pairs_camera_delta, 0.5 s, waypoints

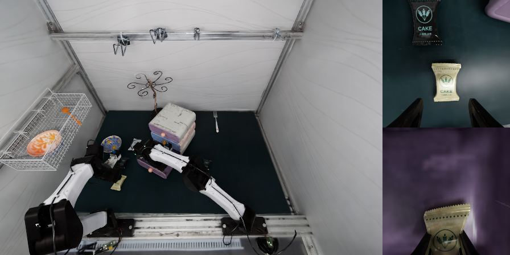R -161 215 940, 17 41 89, 86 38 -34, 32. L -396 250 838, 5 45 89, 97 17 -15, 55. Camera 892, 0 -63 -77

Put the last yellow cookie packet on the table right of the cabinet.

R: position x=+17 y=-48 z=-70 rotation rx=+9.4 ry=-2.4 rz=+2.0 grip=-3 | L: position x=+0 y=+0 z=+0 grip=+1
